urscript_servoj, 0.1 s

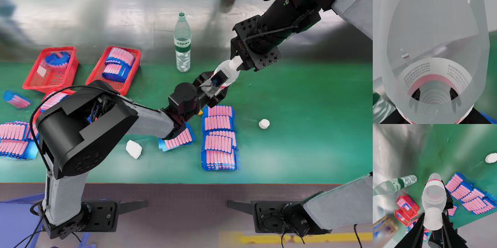R joints 25 104 111 -76 -1 85, 369 -134 247, 32 18 -93, -80 -47 -37, 30. L joints -47 131 67 65 -2 20, 414 -120 131, 72 -70 1, -65 -68 -34, 57. Camera 58 -6 553, 41 1 -91, 0 -100 -1
servoj([0.4308, 1.8124, 1.9428, -1.3226, -0.0238, 1.4783]) # right
rq_move(174) # right
servoj([-0.8156, 2.2924, 1.1631, 1.1393, -0.0419, 0.3430]) # left
rq_move(102) # left

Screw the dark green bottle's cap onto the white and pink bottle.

servoj([0.4260, 1.8139, 1.9473, -1.3261, -0.0117, 1.4406]) # right
rq_move(255) # right
servoj([-0.8169, 2.2936, 1.1669, 1.1333, -0.0249, 0.3378]) # left
rq_move(114) # left
